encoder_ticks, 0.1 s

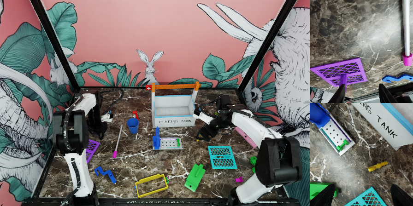R joints 6 93 68 -52 -22 -40, 320 -204 123, 16 40 -90, 77 -63 -14, 88. L joints 4 117 90 -78 -5 34, 321 336 76, -28 7 -96, -51 -85 9, 49. Camera -136 48 887, 64 -1 -76, 0 -100 1
2120,3102,2817,1456,1800,1589,88,2090,3382,3074,1160,1992,2440,49

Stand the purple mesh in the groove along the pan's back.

2119,3104,2819,1456,1801,1585,88,2127,3435,3141,1074,1925,2397,50
